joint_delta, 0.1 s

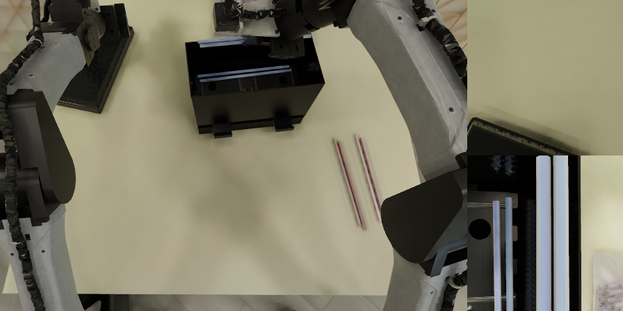R joints 15 125 128 -62 -25 -82, 493 -25 209, 33 53 -78, 89 11 44, 12. L joints 4 142 115 -10 -3 -1, 664 286 74, 79 11 -61, 12 -99 -2, 90. Camera 111 28 641, 37 -5 -93, -3 -100 4

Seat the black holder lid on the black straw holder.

R498514524493485495499 L503542563498481478501
